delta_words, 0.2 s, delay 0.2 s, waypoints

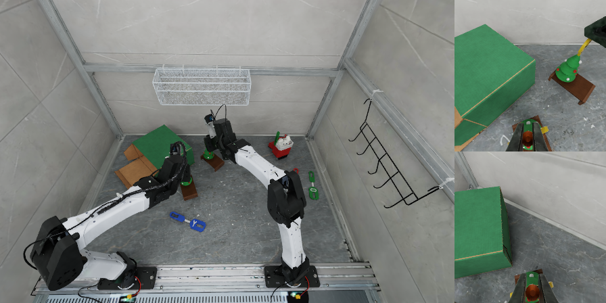R -71 653 636, -48 50 72, 84 2 55, 11. L -176 662 489, 0 51 86, 100 0 0, 11. Camera 876, 2 76 65, 100 -2 0

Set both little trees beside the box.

R right 4 down 40 near 4 tipnear 4 tipright 2 close 11 L down 23 near 4 tipnear 2 cw 1 tipleft 1 close 11
